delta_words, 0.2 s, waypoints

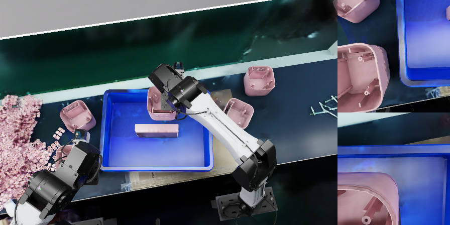R 26 870 328, -2 95 31, 100 3 -2, 3. L -242 829 114, -5 92 39, 100 7 -4, 27. Camera 1051, 0 95 31, 100 0 0

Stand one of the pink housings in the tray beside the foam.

R left 20 up 4 away 4 tipaway 2 tipleft 2 close 3 L left 22 up 4 near 8 tipaway 2 ccw 8 tipleft 1 close 1
